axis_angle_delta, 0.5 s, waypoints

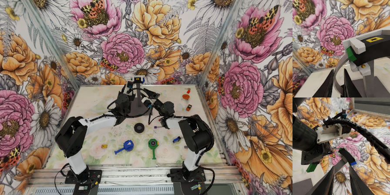R 403 -50 293, 61 72 34, 32 -61 72, 35. L 461 60 285, 100 4 4, 5 -95 -32, 25. Camera -140 -58 887, 64 -1 -77, -1 -100 0

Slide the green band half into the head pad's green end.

right gripper: 3.5
left position: 0.1 1.8 -2.0; rotation: 0.20 0.74 0.64 3.8; gripper: 2.6
